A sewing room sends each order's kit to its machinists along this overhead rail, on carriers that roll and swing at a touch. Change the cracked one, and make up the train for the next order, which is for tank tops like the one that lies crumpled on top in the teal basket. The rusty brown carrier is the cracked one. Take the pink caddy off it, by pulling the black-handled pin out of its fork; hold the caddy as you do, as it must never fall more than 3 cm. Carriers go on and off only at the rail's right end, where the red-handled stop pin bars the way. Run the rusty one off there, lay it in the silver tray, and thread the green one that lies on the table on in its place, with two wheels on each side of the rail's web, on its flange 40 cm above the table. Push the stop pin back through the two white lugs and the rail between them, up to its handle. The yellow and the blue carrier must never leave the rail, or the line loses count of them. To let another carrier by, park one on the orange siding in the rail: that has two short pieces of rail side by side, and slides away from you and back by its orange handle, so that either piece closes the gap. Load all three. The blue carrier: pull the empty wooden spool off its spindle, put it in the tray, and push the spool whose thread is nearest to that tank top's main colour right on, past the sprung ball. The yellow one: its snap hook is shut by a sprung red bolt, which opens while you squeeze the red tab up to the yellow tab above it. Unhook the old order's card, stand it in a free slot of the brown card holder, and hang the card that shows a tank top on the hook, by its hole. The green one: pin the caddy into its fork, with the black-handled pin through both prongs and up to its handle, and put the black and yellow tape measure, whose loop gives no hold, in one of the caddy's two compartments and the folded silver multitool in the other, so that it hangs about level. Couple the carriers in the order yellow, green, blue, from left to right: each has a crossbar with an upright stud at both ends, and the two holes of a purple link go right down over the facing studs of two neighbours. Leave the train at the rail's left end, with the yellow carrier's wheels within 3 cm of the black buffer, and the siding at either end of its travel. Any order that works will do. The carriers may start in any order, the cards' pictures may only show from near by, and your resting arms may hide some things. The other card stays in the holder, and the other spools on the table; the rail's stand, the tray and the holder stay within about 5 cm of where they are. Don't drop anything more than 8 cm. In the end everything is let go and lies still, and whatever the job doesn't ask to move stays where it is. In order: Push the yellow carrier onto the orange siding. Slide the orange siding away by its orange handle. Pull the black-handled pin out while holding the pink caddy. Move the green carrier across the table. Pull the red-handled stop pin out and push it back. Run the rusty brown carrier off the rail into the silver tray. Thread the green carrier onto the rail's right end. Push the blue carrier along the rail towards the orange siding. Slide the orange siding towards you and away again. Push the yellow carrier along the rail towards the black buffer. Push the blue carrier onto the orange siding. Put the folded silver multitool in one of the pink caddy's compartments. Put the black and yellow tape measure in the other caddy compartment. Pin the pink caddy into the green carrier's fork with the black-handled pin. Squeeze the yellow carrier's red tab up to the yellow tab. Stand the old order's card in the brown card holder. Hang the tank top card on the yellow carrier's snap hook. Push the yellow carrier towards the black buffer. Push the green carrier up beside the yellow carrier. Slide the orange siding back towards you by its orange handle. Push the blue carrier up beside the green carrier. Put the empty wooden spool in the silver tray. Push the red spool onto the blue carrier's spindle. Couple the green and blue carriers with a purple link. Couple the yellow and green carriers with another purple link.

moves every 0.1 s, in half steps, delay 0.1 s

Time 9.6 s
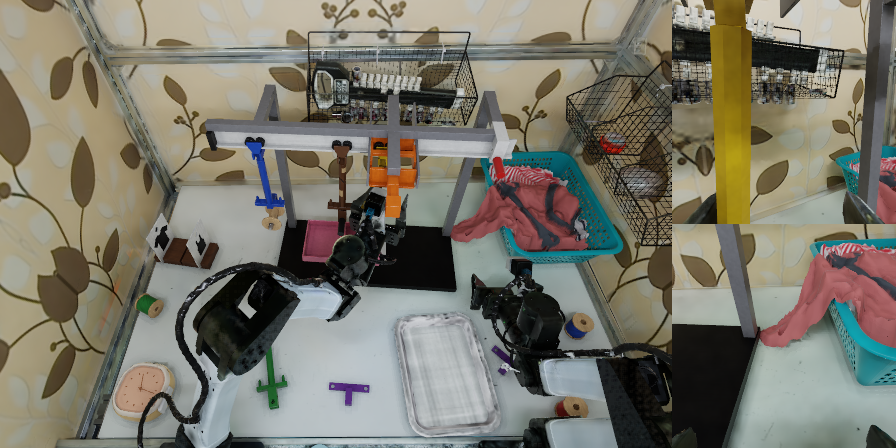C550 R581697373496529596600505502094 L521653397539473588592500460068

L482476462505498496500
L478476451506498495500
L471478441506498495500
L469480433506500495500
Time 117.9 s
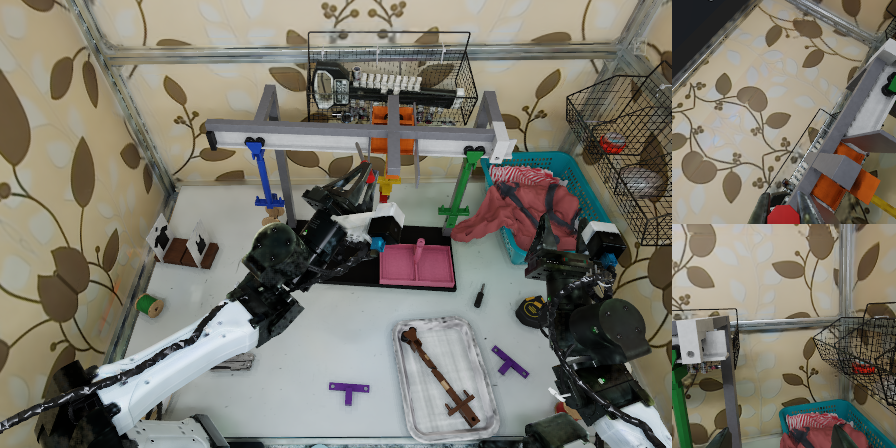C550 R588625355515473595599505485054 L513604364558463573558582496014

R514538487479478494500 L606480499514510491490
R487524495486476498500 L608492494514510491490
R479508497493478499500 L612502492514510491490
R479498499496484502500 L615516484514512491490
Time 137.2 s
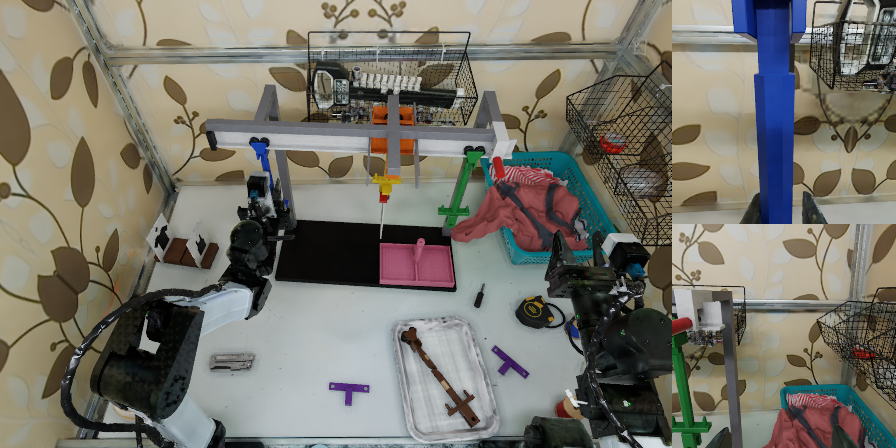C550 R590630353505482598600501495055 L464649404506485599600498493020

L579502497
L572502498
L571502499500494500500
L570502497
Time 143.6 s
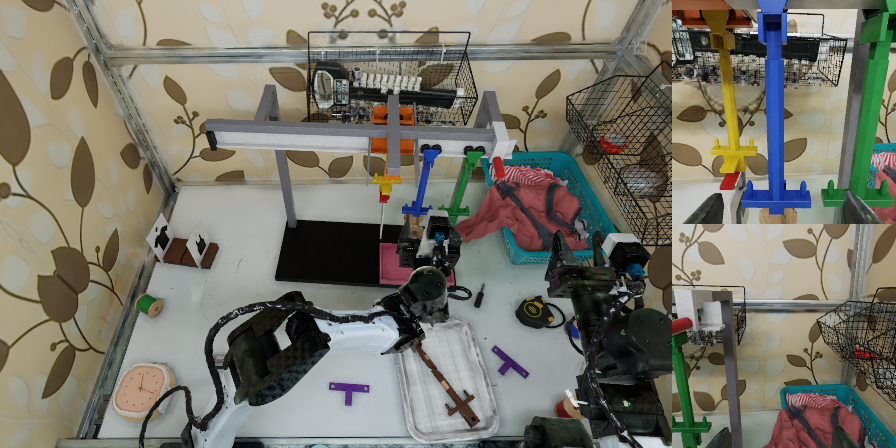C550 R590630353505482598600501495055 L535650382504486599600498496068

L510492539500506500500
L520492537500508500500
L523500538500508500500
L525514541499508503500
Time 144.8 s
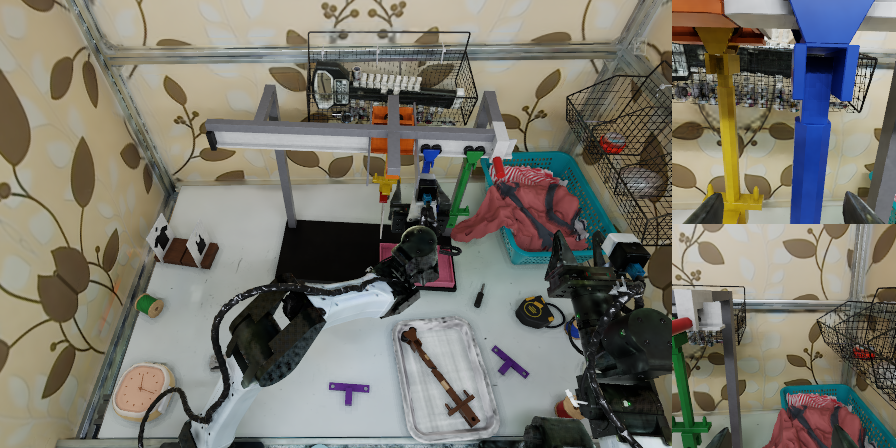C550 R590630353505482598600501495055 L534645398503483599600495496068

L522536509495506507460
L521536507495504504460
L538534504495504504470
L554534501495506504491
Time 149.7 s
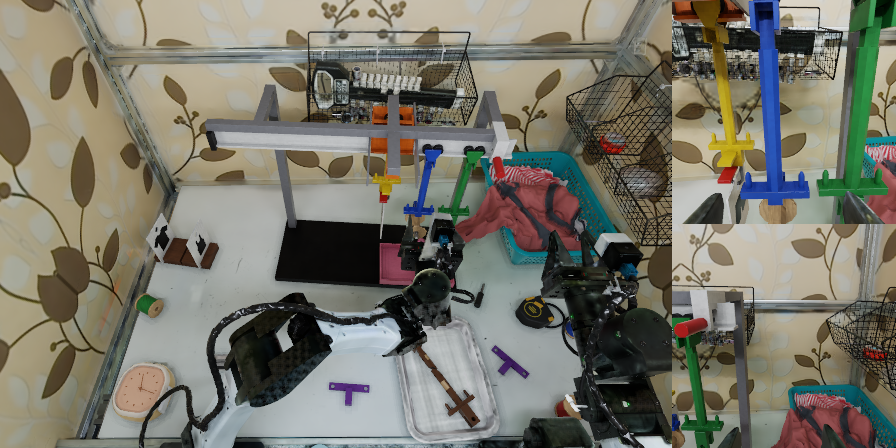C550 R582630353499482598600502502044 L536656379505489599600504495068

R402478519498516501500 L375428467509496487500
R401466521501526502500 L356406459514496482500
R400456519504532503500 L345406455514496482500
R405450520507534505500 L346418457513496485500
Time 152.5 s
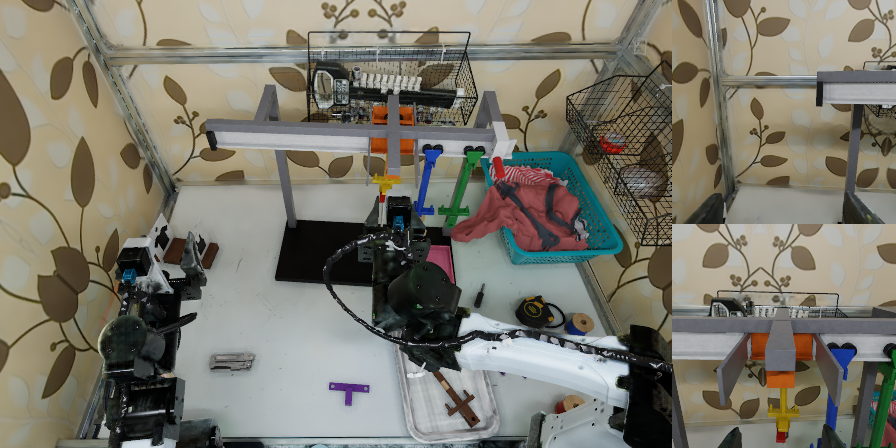C550 R517621363506486599600501494044 L427627351489480598599499511068

L497494499
L499496498
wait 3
R501500506
R499502512
R498500519
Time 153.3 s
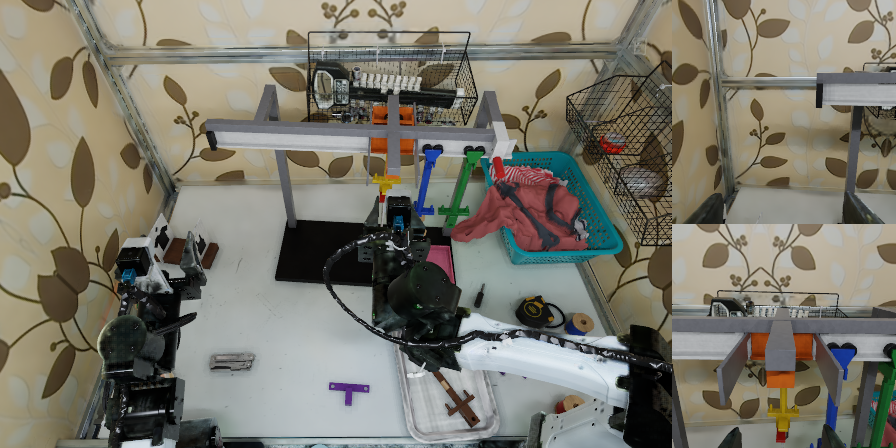C550 R516621364506486599600500494044 L427626351490480597599499511068

R499498525
R498498532
R497498535
R494496538
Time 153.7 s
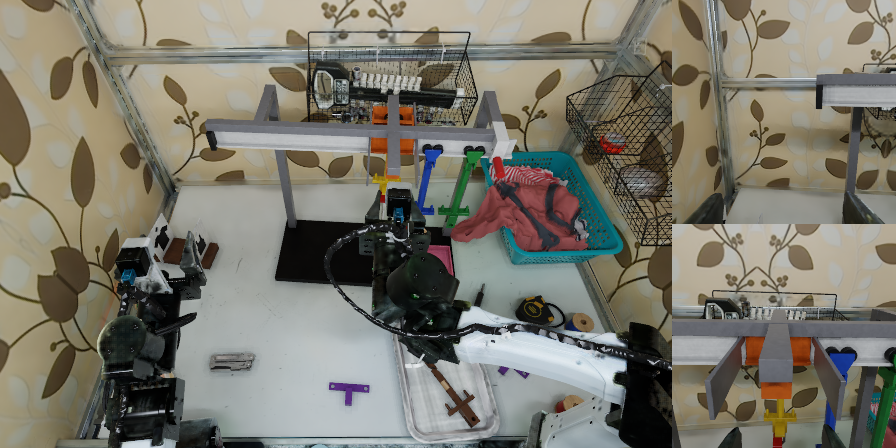C550 R518620368508486599600500492044 L427626351490480597599499511068

R494498538500494500500
R492498539498494501500
R494498538498494501500
R492500535500494500500
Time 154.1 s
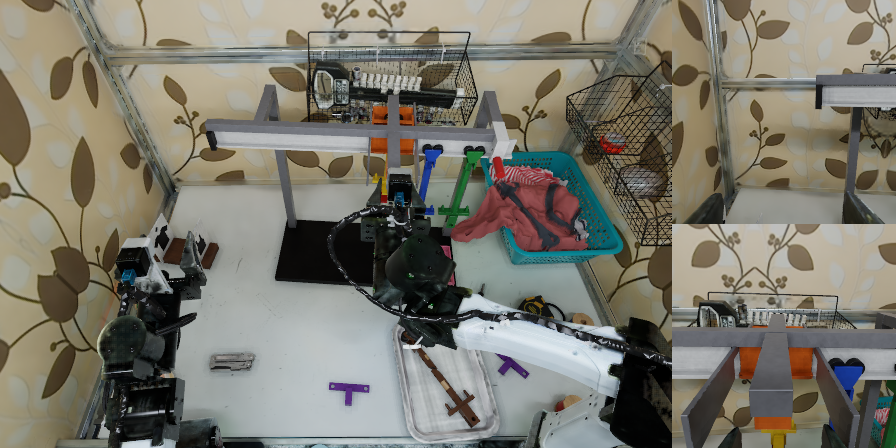C550 R518619374508486599600500492044 L427626351490480597599499510068

R493502532500494500500
R493502523
R496496515501498502500
R497494508
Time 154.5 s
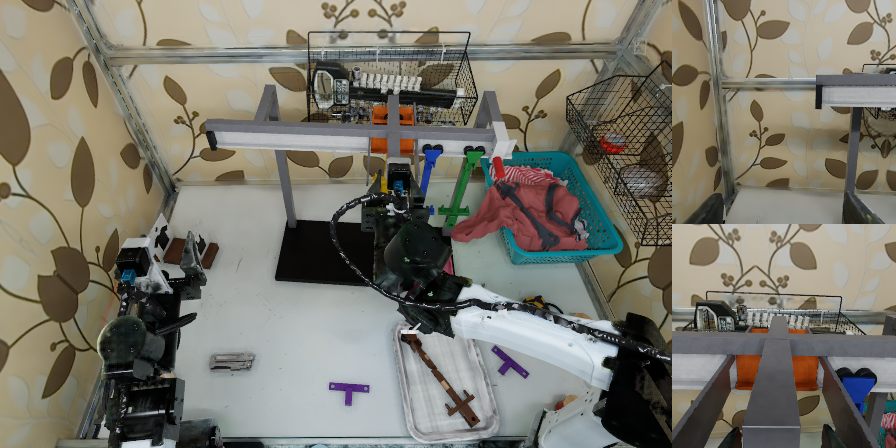C550 R518619378507486599600499493044 L427626351490479597599499510068

R495496504
R497500504
R497500504
hold
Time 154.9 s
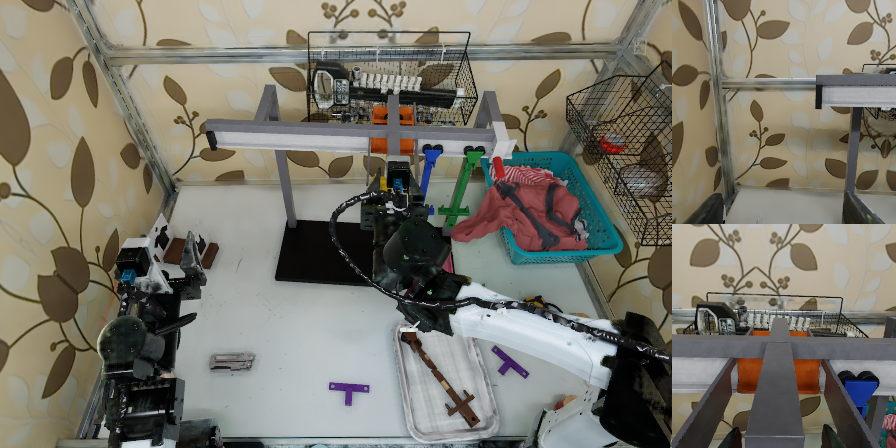C550 R518619378507486599600500493044 L427626351490479597599499510068

hold
hold
R501498502501498502474
R500498500501500502474
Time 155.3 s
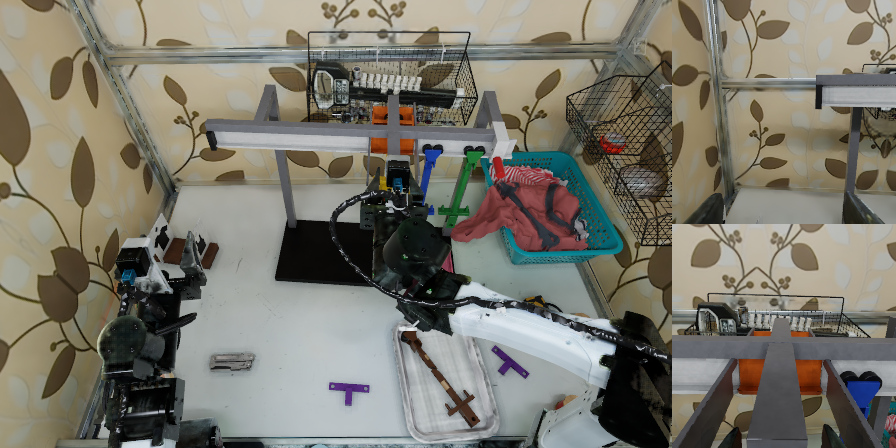C550 R518619378507486599600500493032 L427626351490479597599499510068

R500500500501500502486
R504500500500502500495
R504500500500502500495
R504500498500502500495
R504500498500502500506
R504500500
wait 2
R503502492
R504504485
R503504474
R507504468
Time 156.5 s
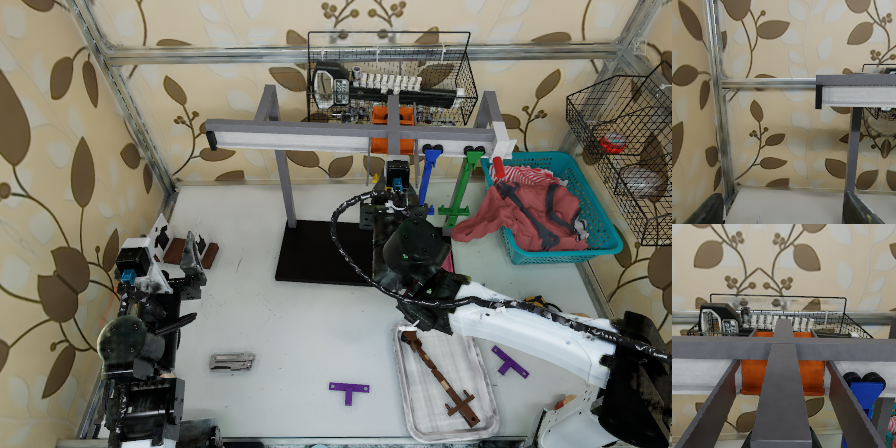C550 R517619378506485599600501494023 L427626351490479597599499510068

R505504455
R503506447
R504506445
R506506444
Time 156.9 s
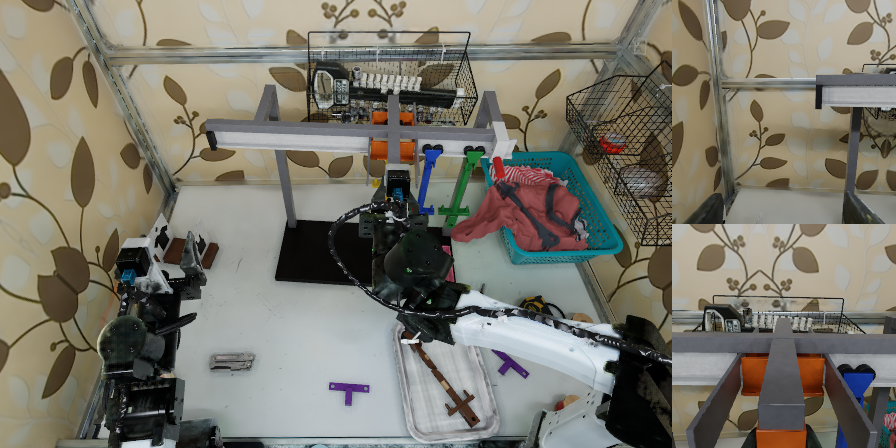C550 R517619373506485599600501494023 L427626351490479597599499510068

R504506445
R504506445
R504506445
R505506446
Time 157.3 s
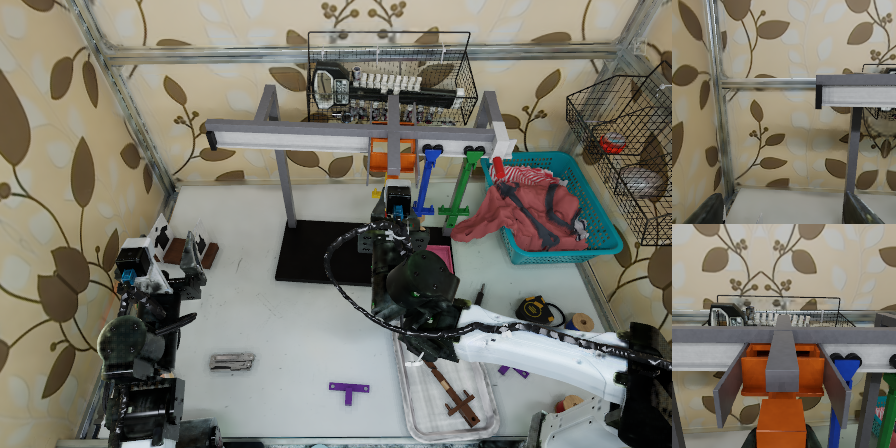C550 R516619365506485599600501494023 L427626351490479597599499510068

R505506451
R506506457
R507506468
R507506474
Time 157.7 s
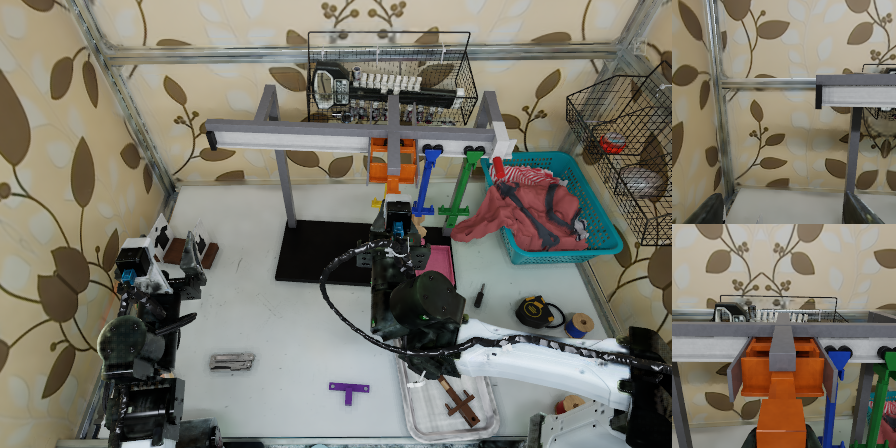C550 R516619359507484599600501494022 L427626351490479597599499510068

R505502482
R501498488497498499500
R500498491
R501500493
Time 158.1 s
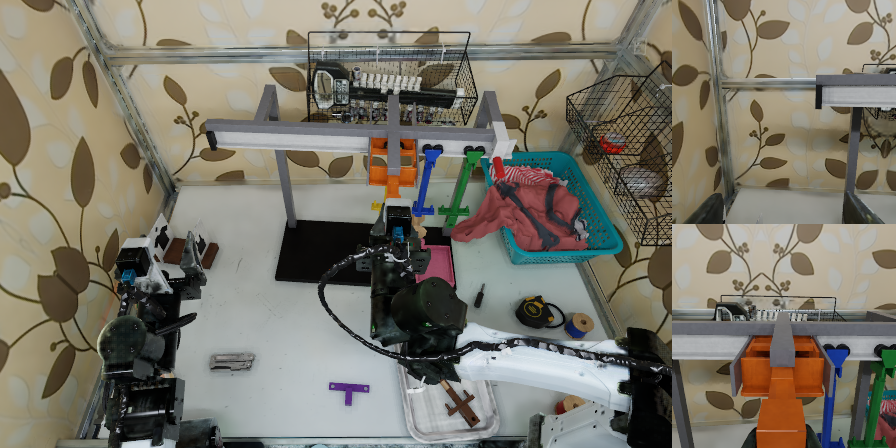C550 R516619358507485599600501494022 L427626351490480597599499510068

R501500493
R503500492
R503500492
R503500492
R501500493
R502500495
R503500496
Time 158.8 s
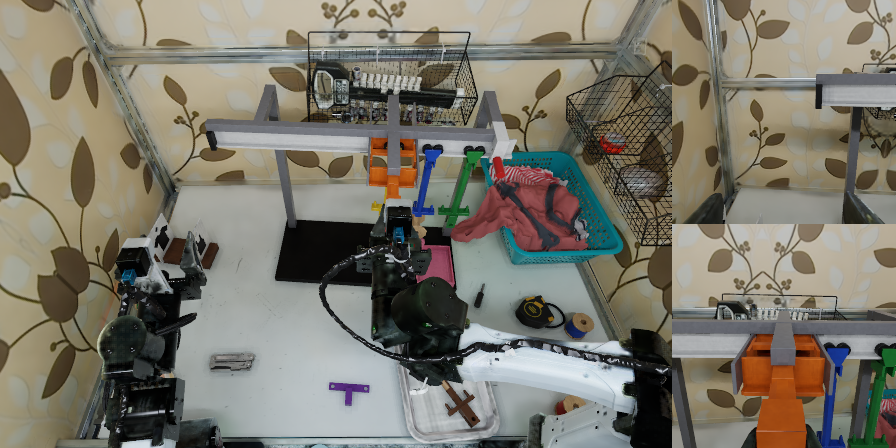C550 R516619358506485599600501494023 L427626351490480597599499510068

R501498497
hold
hold
L514504506500504500500
L528508513500510500500
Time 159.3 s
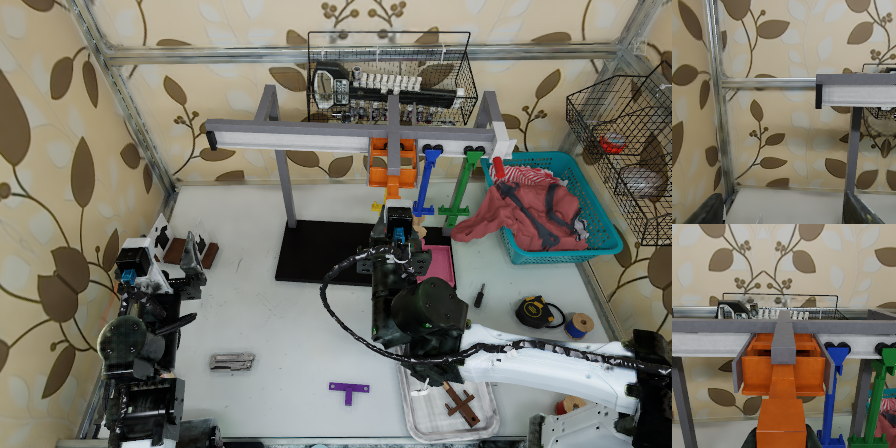C550 R516619357506486599600501495023 L427626351490480597600499510068

L560516527500518500500
L579520539500522500500
L609528554498530501500
L621530561500532500500
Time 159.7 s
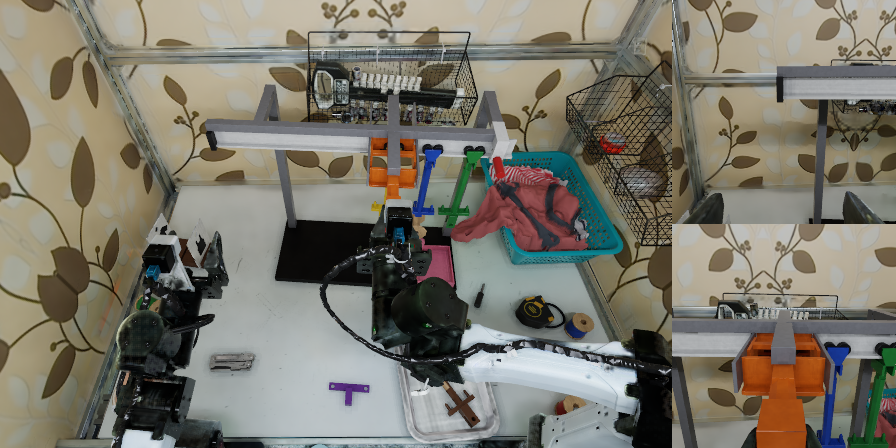C550 R516619357506486599600501495023 L442631356507483598600499492068

L628526562504534500500
L632518560508536498500
L634506557512538497500
L637496553515540495500
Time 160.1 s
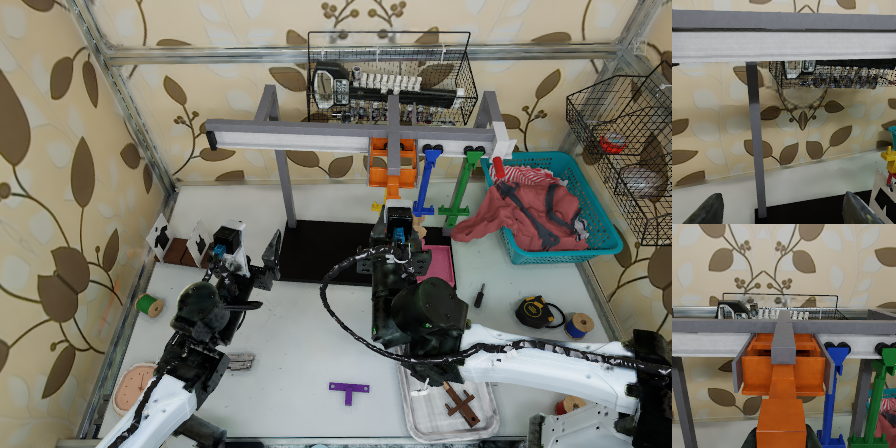C550 R516619357506486599600501495022 L465644368528491596596499472068

L643486553516544492500
L647464551523548487500
L649456550523548484500
L645466547520548486500
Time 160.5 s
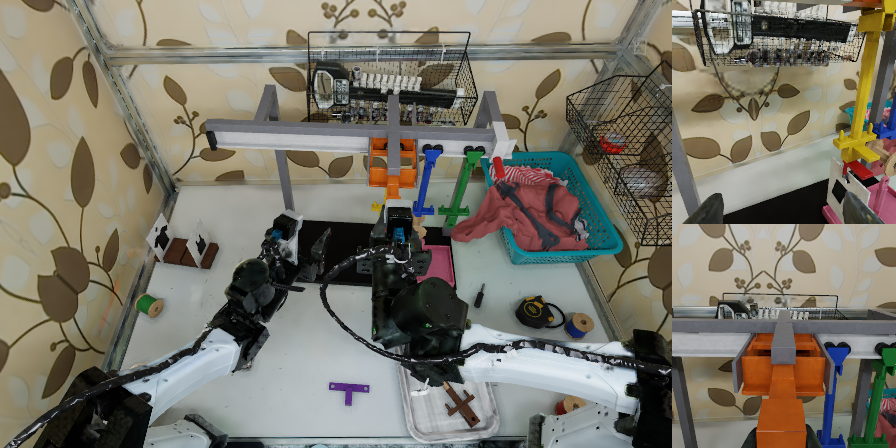C550 R516619357506486599600501495022 L488652378548494587588500452068

L630470539516544488500
L616470533516540488500
L589474528513530489500
L570482526507522492500
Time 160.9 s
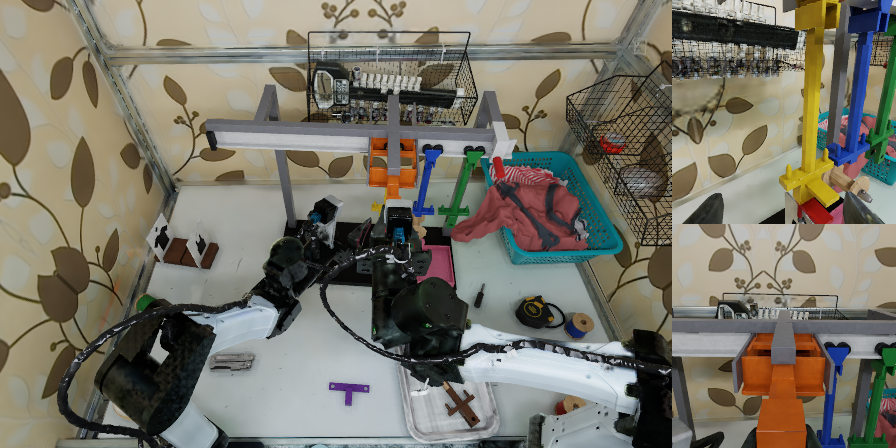C550 R516619357506486599600501495022 L507652385563489576577499436068

L548486526504512494500
L537484526502506495500
L532486529503504496500
L530490530
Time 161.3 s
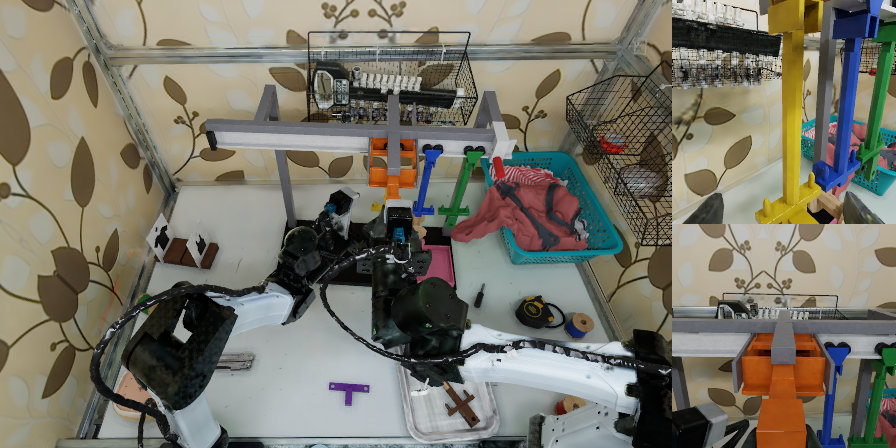C550 R516619357506486599600501495022 L513651389566486574574499433068

L531498532
L533502531
L533504531
L534506533
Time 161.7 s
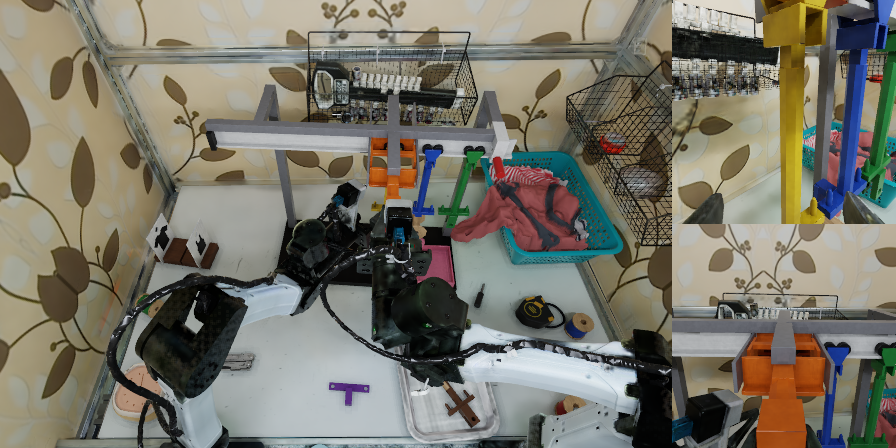C550 R516619357506486599600501495022 L517649392567484573574499433068

L532508533
L532510533
L527512529
L526512525
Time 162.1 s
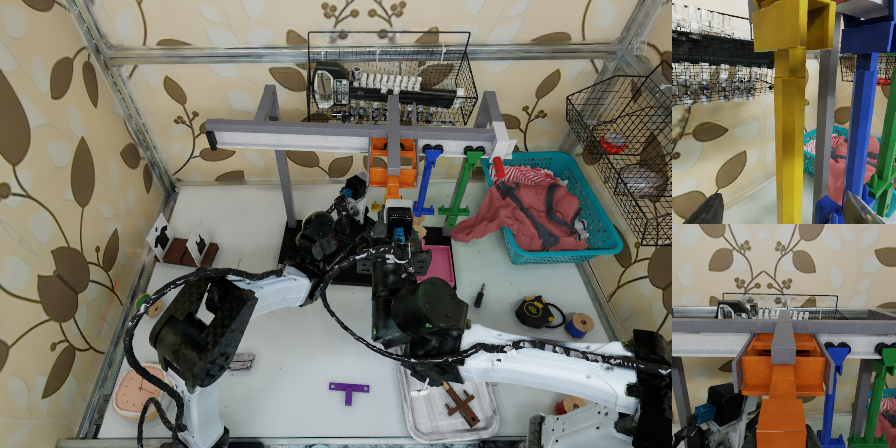C550 R516619357506486599600501495022 L521649396567484572573499432068

L518512518496500502460
L511510514496500502460
L502510513496500502470
L494508516496500502491
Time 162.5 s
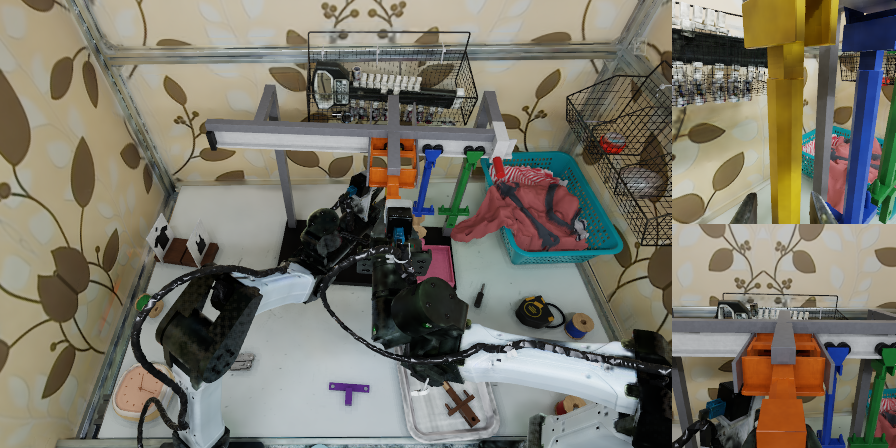C550 R516619357506486599600501495022 L522649397567484572573499432027

L475508517498500501495
L458508514
L434508514
L417502512
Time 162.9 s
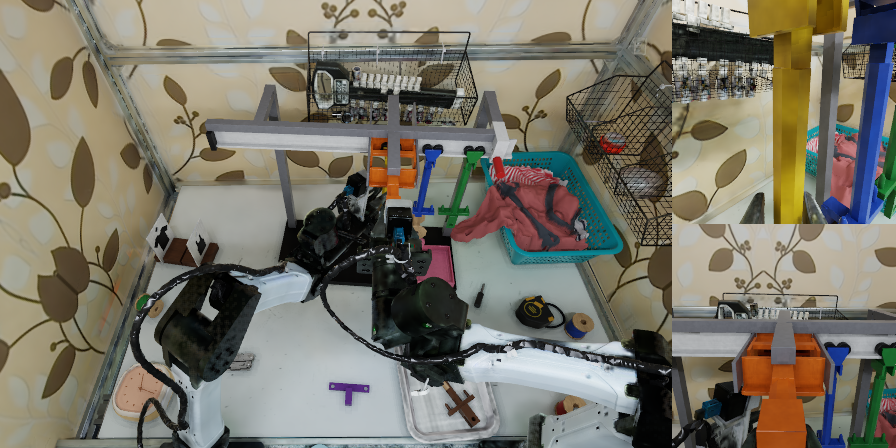C550 R516619357506486599600501495022 L517652399567487573573499432020

L411482505
L415478499503504496500
L419478497505506497500
L422478496505508497500
